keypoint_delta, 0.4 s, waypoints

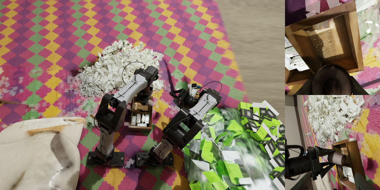R 186 786 392, -69 50 53, 44 86 -24, 67. L 35 867 409, 7 100 -4, 37 1 93, 51. Camera 969, 2 89 46, 100 -2 0

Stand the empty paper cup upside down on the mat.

R500500500502504499498496501 L449526508589468474606468478
